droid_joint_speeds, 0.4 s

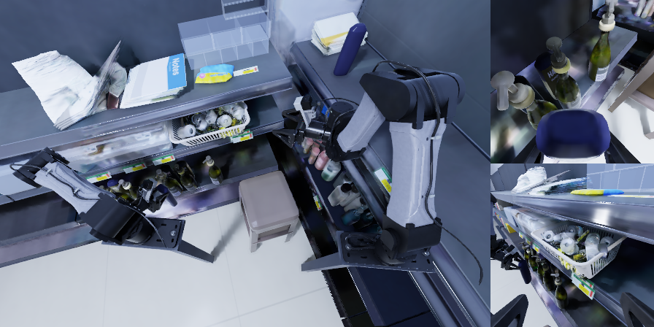R joints 16 134 44 79 -54 -7, 382 -60 552, 35 93 -11, 93 -36 -5, 92. L joints 65 179 62 27 60 94, 222 449 240, 77 -38 -51, -47 -88 -5, 55. Camera -84 -1 1078, 49 8 -87, 8 -100 -5

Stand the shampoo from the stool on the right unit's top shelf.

[0.19, 0.33, 0.18, 0.14, -0.10, -0.02, 0.00, -0.27, -0.29, -0.25, -0.24, -0.01, 0.22, 0.85]
